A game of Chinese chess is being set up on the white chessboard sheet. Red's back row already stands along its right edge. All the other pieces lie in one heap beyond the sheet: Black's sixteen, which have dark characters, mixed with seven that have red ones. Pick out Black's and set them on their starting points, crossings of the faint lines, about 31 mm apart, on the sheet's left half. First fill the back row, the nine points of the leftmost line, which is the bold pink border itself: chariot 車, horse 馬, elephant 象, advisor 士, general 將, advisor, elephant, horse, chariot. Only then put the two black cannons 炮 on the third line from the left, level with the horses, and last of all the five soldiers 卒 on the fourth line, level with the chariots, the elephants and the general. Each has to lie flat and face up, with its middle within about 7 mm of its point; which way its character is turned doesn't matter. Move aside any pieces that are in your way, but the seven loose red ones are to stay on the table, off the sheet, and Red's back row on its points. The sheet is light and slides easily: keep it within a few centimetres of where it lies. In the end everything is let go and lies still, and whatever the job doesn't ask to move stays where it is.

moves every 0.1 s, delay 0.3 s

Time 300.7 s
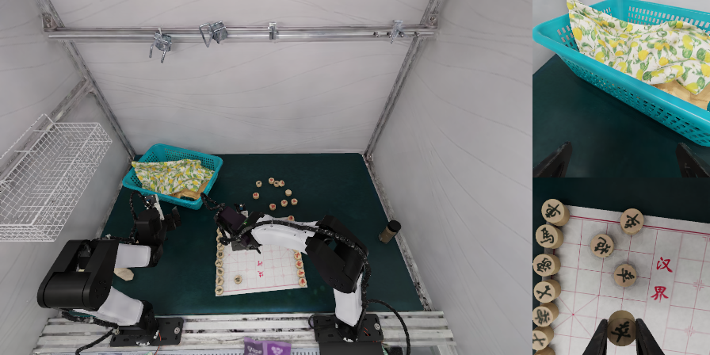C550 R482711346489593536598503521024 L401704375477542588597499526094

R496491498504502504500
R498492500504502503500
R498494500504502502500
R499497500503502501500
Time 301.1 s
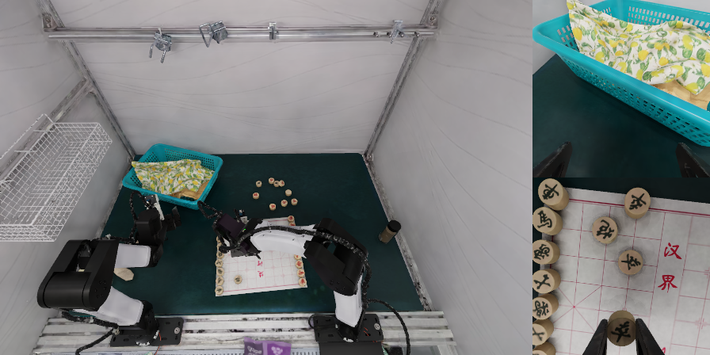C550 R481713343489593536598504520024 L401704375477542588597499526094

R499499500503502501500
R500499500
hold
R500498501
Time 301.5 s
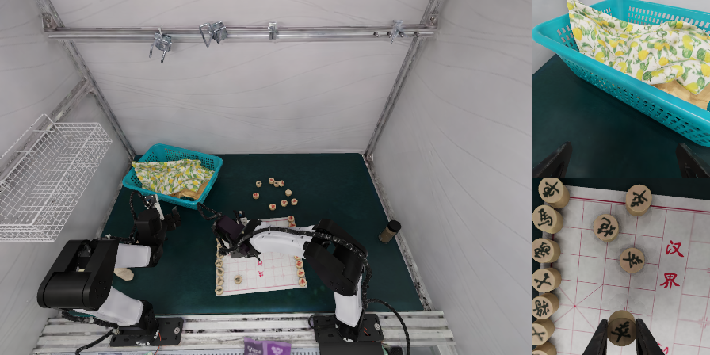C550 R480714342489592537598504520024 L401704375477542588597499526094

R499497501
R499497501
R500497501
R500497501
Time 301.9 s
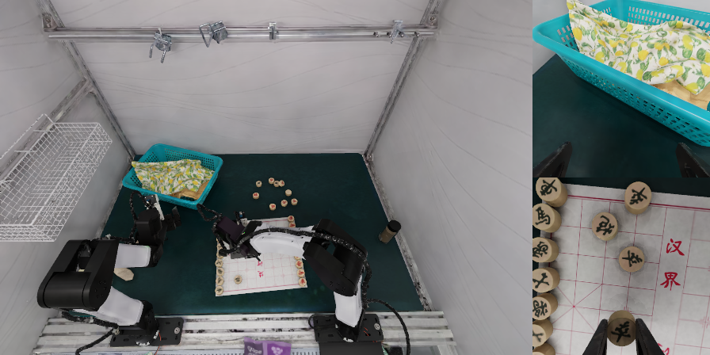C550 R481714342489592537598504519024 L401704375477542588597499526094

R500496501
R500496501
R500497500
R499497500
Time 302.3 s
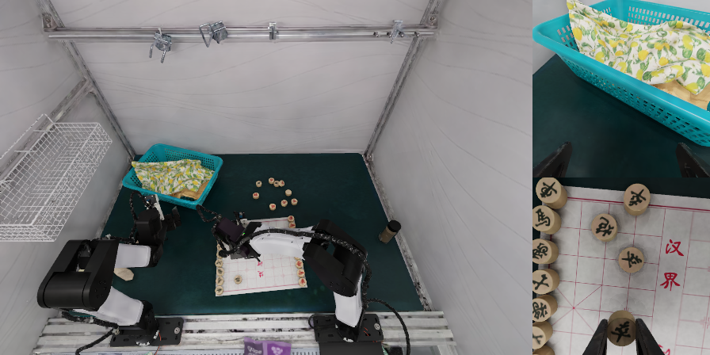C550 R481714342489592538598504518024 L401704375477542588597499526094

R499497500
R499496500
R499497500
R499498500
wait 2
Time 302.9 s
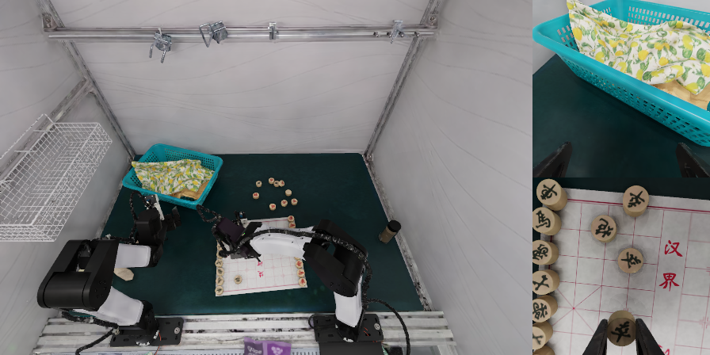C550 R481714342489592539598504518024 L401704375477542588597499526094

hold
R501505501498500498500
R503511501498500497500
R504515500497500496500
R505520499496500494500
R505522499496500494500
R505521499496500494500
R503515499497500496500
R503512500497500497500
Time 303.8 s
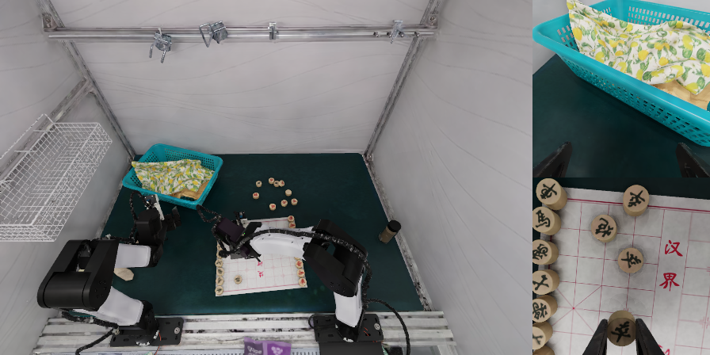C550 R481715342490592538598503518024 L401704375477542588597499526094

R502511500498500497500
R502511500498500497500
R502511499498499497500
R503511500498500497500
R502509500498500497516
R501505500499500498516
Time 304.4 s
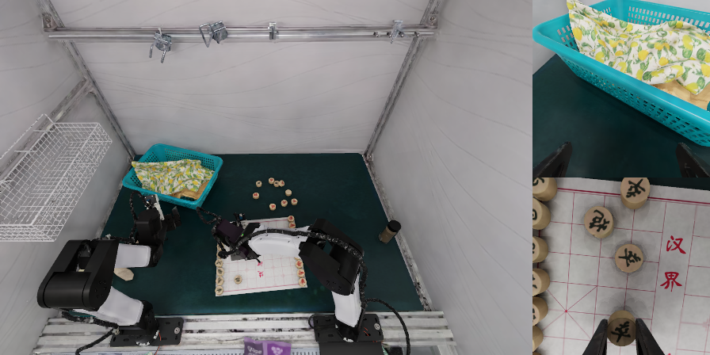C550 R481717342492592537598501518025 L401704375477542588597499526094

R499500500499499500511
R500498500
hold
hold
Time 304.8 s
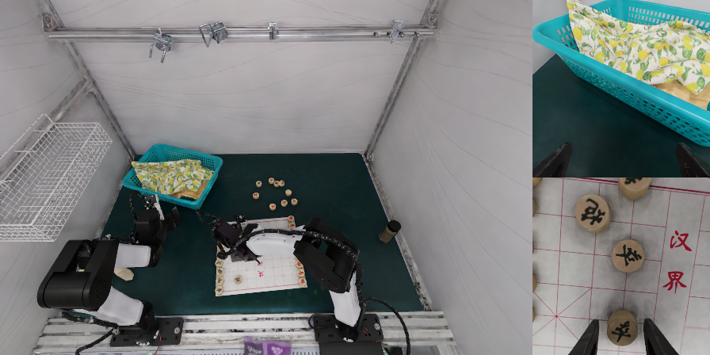C550 R482720342494593536598499518039 L401704375477542588597499526094

R498489501501500503500
R496479503502500505500
R494466504504500508494
R492453506506500511494
R494455516506499509500
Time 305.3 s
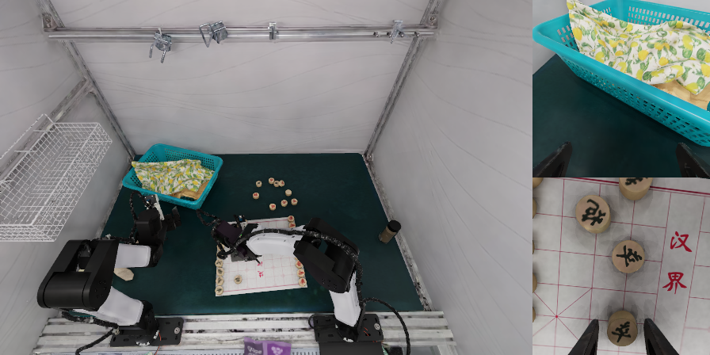C550 R482720342494593536598499518040 L401704375477542588597499526094

R497463525504498506500
R502477536503497502500
R506486539502496500500
R506492538502494499500
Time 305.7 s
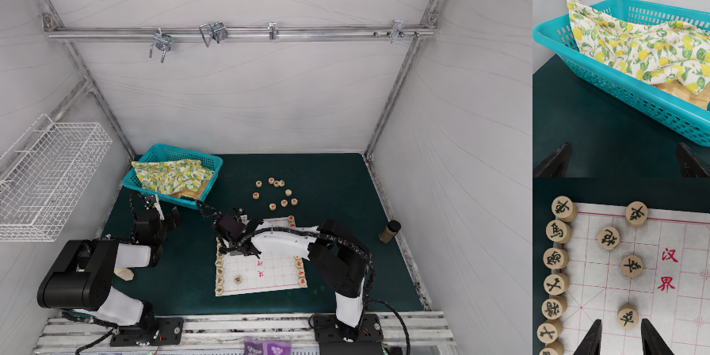C550 R480709345487590541598506518035 L401704375477542588597499526094

R505499538502493498500
R504501538502493498500
R502500541502493499500
R499499531502493500500
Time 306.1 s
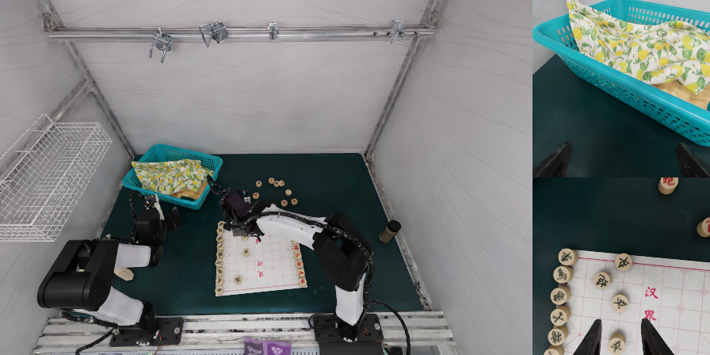C550 R482702359485589544598507519035 L401704375477542588597499526094

R499499531502493501500
R499500533502493501500
R499500542503493501500
R499500533503495501500
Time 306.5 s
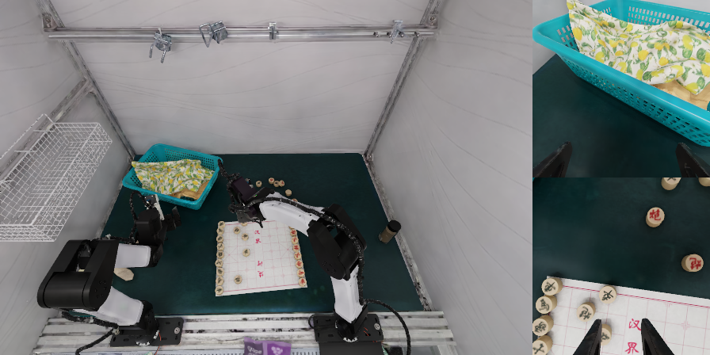C550 R485702371486588545597504523035 L401704375477542588597499526094

R499501532503494501500
R498501534503494501500
R498501543504493501500
R500502534503495501500
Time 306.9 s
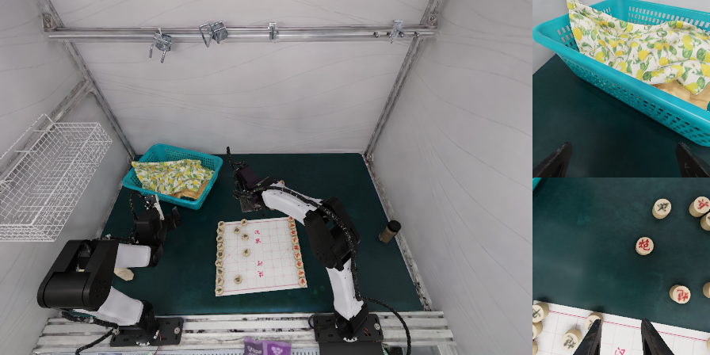C550 R487703383485588546597503526035 L401704375477542588597499526094

R502504532503495501500
R500504533503494501500
R499504541503493501500
R500504533502495501500
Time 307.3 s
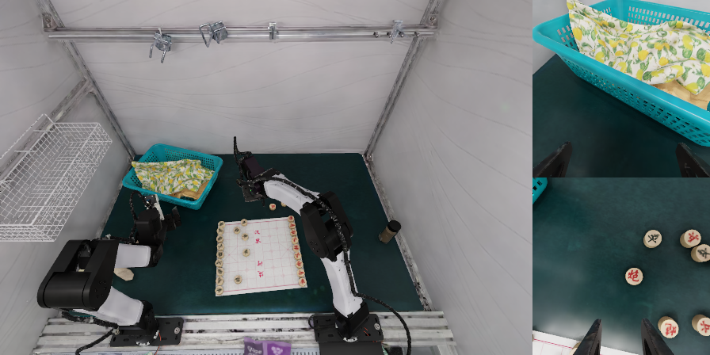C550 R488703394484586548596502529035 L401704375477542588597499526094

R502507531502495500500
R501509530501494500500
R499510533502494500500
R501509526501495500500
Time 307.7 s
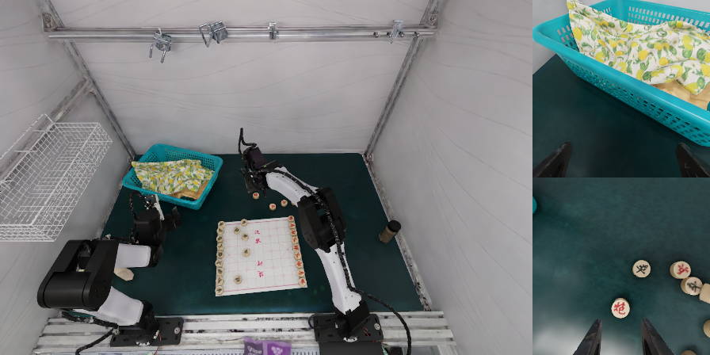C550 R490704406482585550595501532035 L401704375477542588597499526094

R502511520501496500500
R500510516500496501500
R498509515501496501500
R498509514501497501500
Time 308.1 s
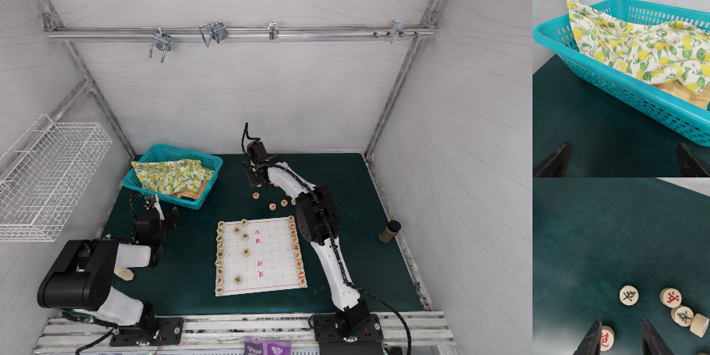C550 R492706416481584551594499535035 L401704375477542588597499526094

R498507509
R497507506
R497508503499498501500
R497510503
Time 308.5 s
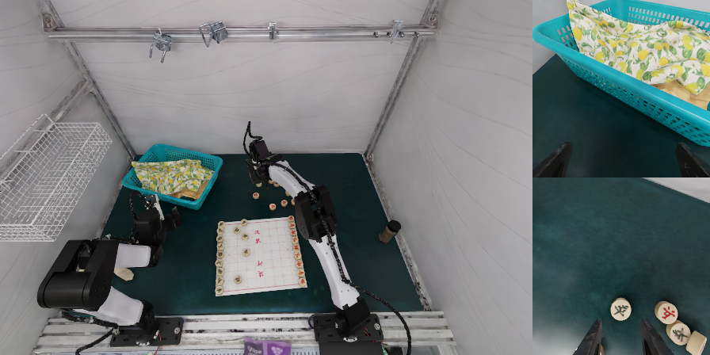C550 R492709421481584552593498537035 L401704375477542588597499526094

R497512503
R498513502
R498510502
R497508502
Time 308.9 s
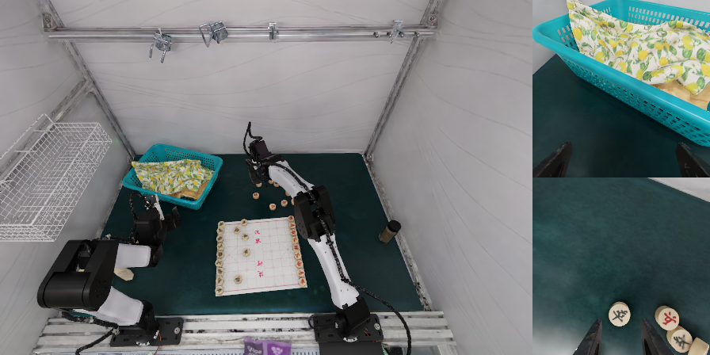C550 R492710422481584551592498538035 L401704375477542588597499526094

R497508502
R497508502
R497508502
R497508502
R497507502
R498505502
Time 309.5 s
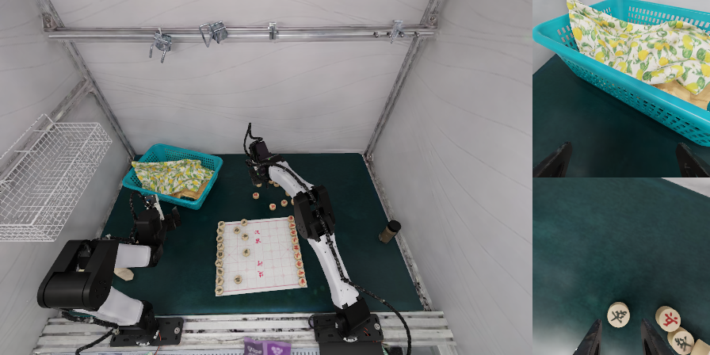C550 R493711422481584550592498538035 L401704375477542588597499526094

R499502502
R499499501
hold
hold
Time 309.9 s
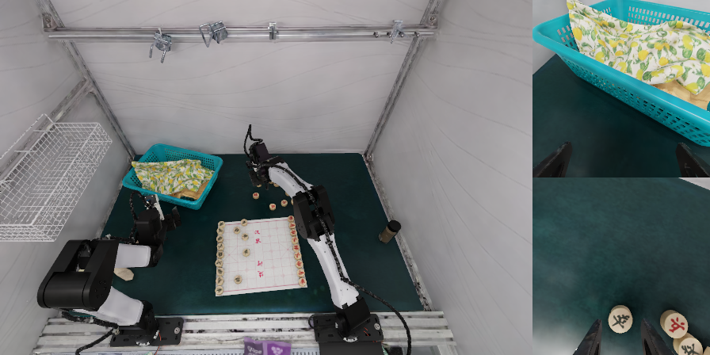C550 R492714422480584550592499539035 L401704375477542588597499526094

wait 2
R500506498498500499500
R501512498497500499500
R501517497496500498500
R501518497496500498500
R501512498497500499500
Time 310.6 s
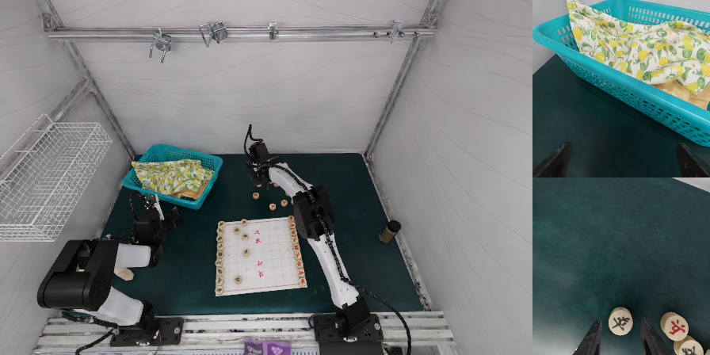C550 R492714422479584550592499539035 L401704375477542588597499526094

R500504499
R500499499
R500497500
R500497500
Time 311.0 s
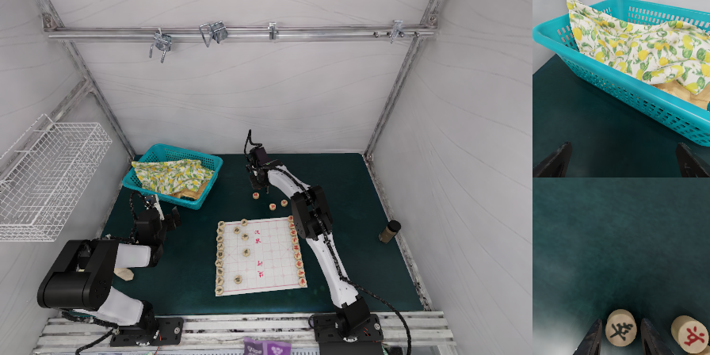C550 R492721421481586547592499539035 L401704375477542588597499526094

R500497500
R500498500
R500497500
R500497500
R500497500
R500498500500500500485
R500498500500500500485
R501499500500500500492
R501499500500500500495
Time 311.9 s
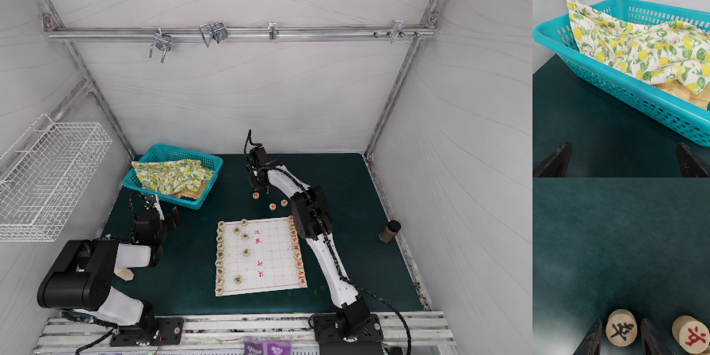C550 R492720421481586547592499539031 L401704375477542588597499526094

R500499500500500500495
R500499500500500500495
R500489502501500500505
R498480504503500501500
R498468505505500502500
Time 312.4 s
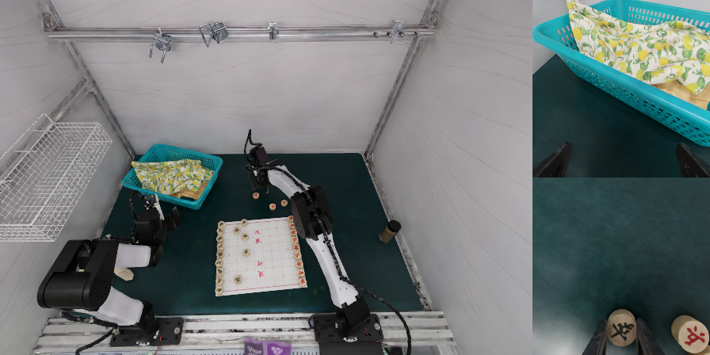C550 R492720421481586547592499539025 L401704375477542588597499526094

R498460504507500503500
R497459492506500503500
R496455483505501503500
R493458471505501503500
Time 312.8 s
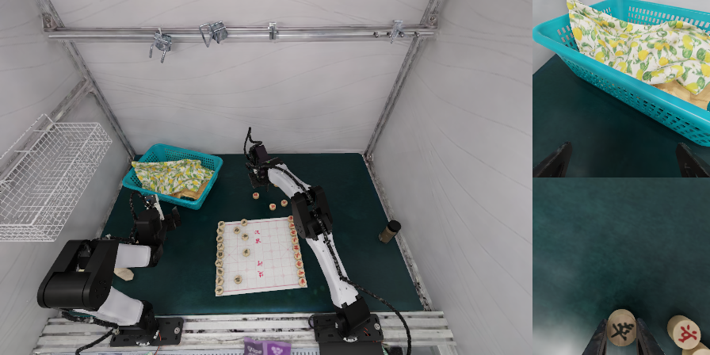C550 R492718422480586547592499539025 L401704375477542588597499526094

R490462466506501504500
R487470464506501504500
R486474465506501504500
R488475467507502504500
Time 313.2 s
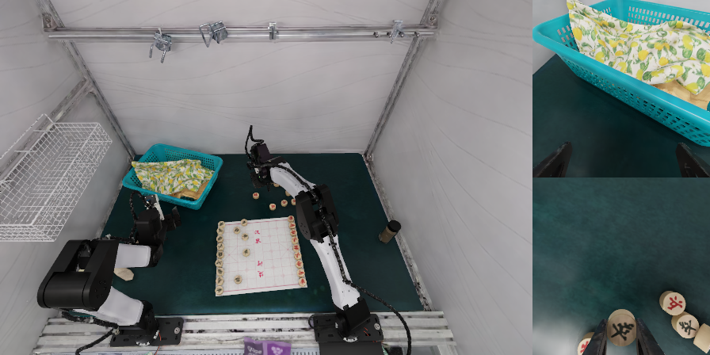C550 R494712415480586547592500539025 L401704375477542588597499526094

R491476465507503504500
R492477477507503504500
R492477477507503505500
R492479474507504505500
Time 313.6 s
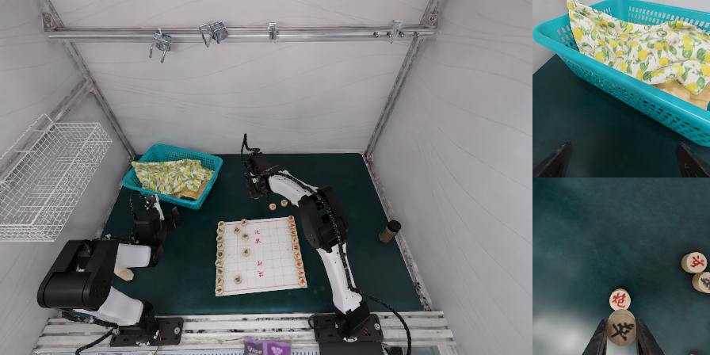C550 R491709400479587545591501541025 L401704375477542588597499526094

R494482463505504504500
R492481473506503504500
R491480475506503504500
R494483472506504504500
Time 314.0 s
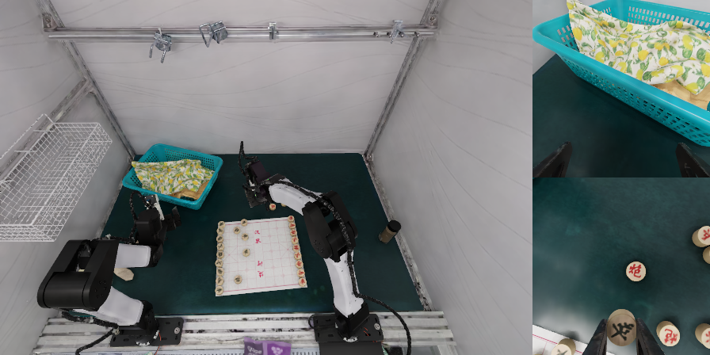C550 R490708390478586545592502540025 L401704375477542588597499526094

R496487463505504503500
R495487472505503503500
R493486473505503504500
R495487472505504504500
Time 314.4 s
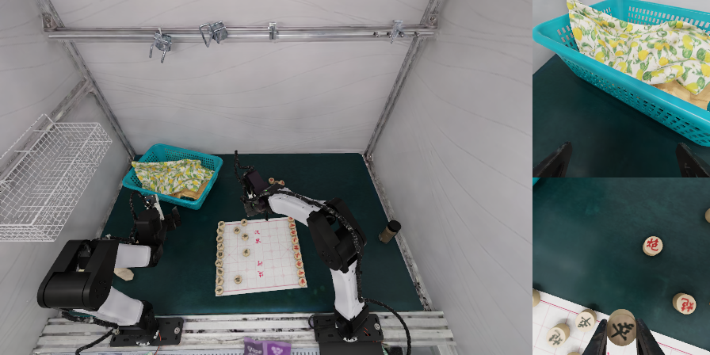C550 R488706379477586546592503540025 L401704375477542588597499526094

R497489462504504504500
R496488472505504504500
R495489473505504504500
R497491471505505504500
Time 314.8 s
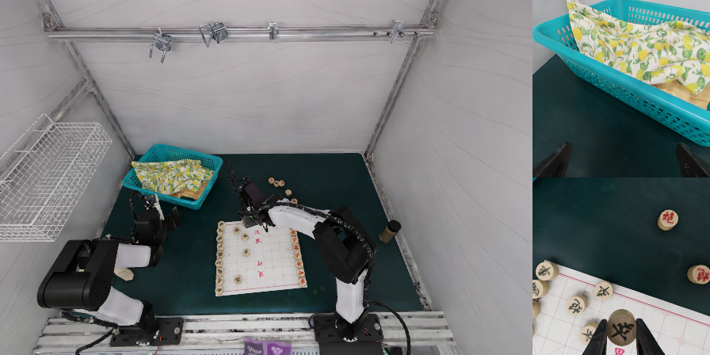C550 R486706367476586545592504540025 L401704375477542588597499526094

R498493463504505503500
R498492471504504503500
R498492473504504504500
R500495470503505503500
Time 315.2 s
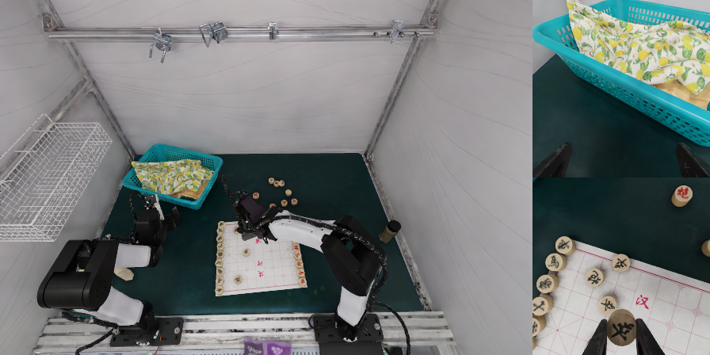C550 R485705356475586546592505540025 L401704375477542588597499526094

R501497462503505503500
R499495471503504503500
R502497471503505502500
R503499470503506502500
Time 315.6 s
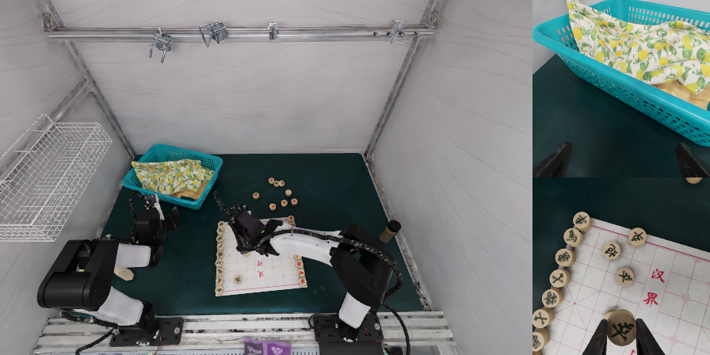C550 R483705345474585546591507540025 L401704375477542588597499526094

R505502461503506501500
R505500470502505501500
R506501473502506501500
R507502473503507501500
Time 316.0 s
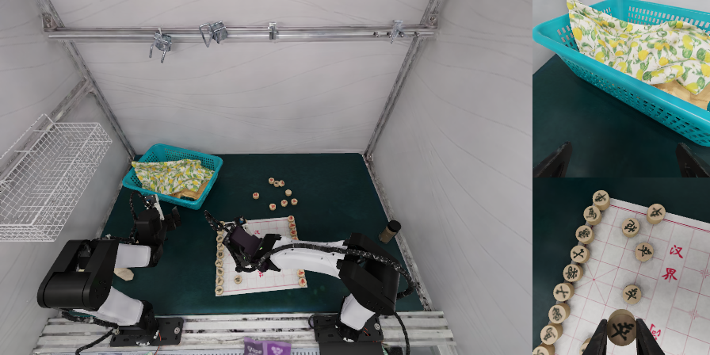C550 R481705333472584546591509540025 L401704375477542588597499526094

R508505468503506501500
R508504474503505500500
R509503483503506501500
R509503488503506501500
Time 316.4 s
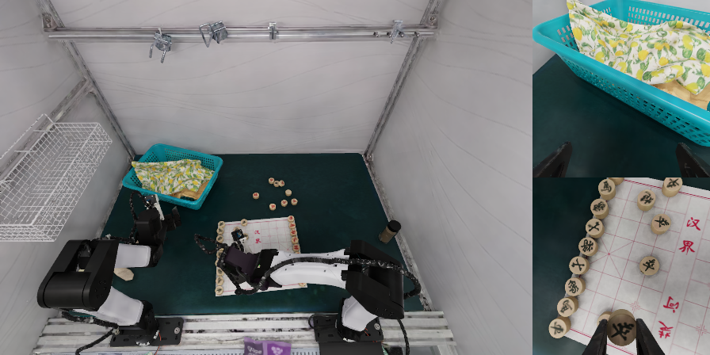C550 R479707322471585545591510539025 L401704375477542588597499526094

R510504488503505500500
R508504488504504500500
R508502493504504500500
R510504498504504499500
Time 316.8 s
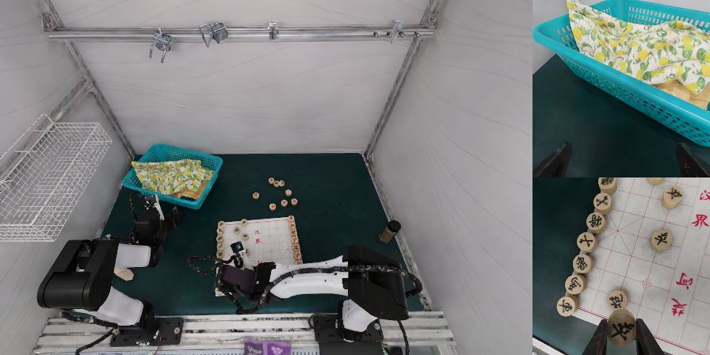C550 R479709314471585545592511538025 L401704375477542588597499526094

R511506501504504498500
R511509501504503497500
R510510500503502496500
R510512500503502495500
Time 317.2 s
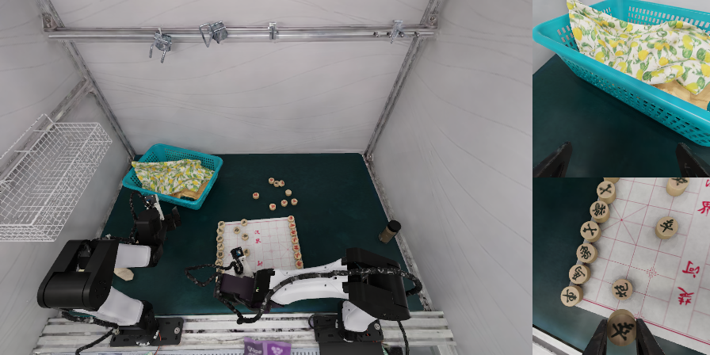C550 R479709311471585545592512537025 L401704375477542588597499526094

R509511501503502496500
R508508501504502496500
R508505501504502497500
R508505502504502497500
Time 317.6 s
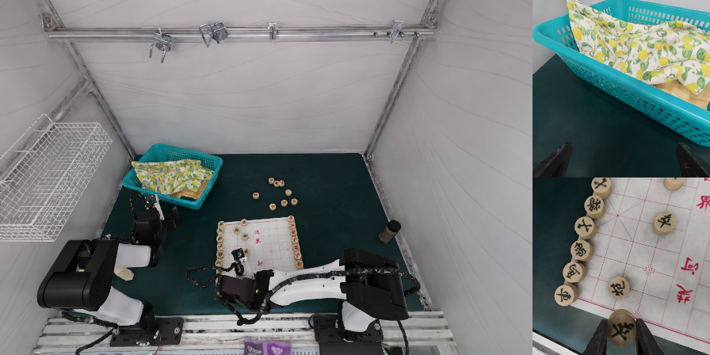C550 R480711311473585545593510536025 L401704375477542588597499526094

R508504502504502498500
R508504503504502498500
R507504502503501498500
R504502502
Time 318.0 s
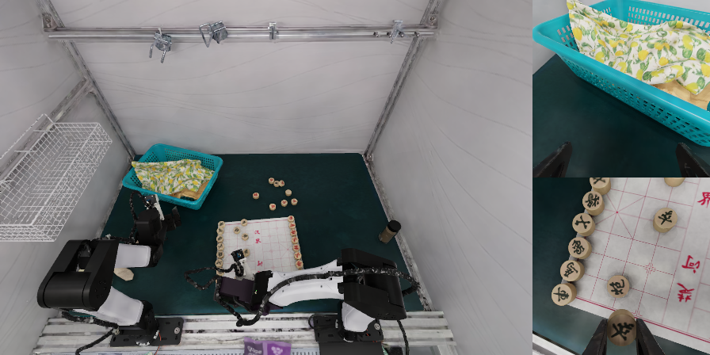C550 R480712310474585545593509536025 L401704375477542588597499526094

hold
hold
hold
hold
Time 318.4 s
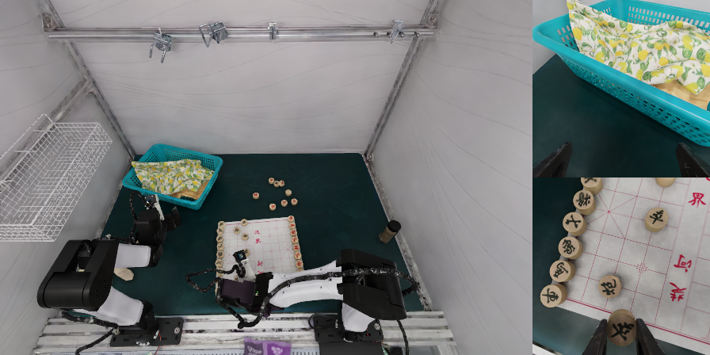C550 R482713311476585548593506535025 L401704375477542588597499526094

hold
R501506499499500498500
R502512498499500496500
R504517498499500495500
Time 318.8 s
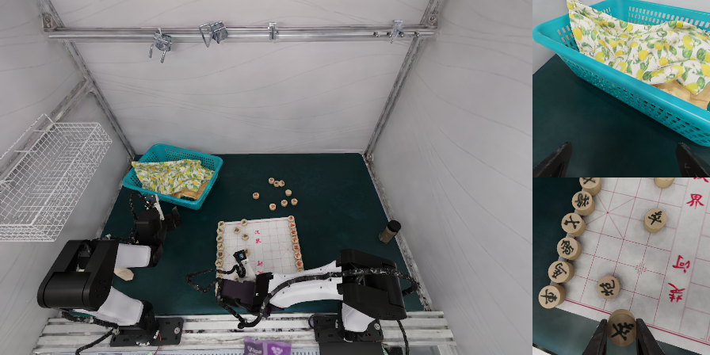C550 R482713311476584548593506535025 L401704375477542588597499526094

R504517498499500494500
R504512499499500496500
R502508500499500497500
R501503500
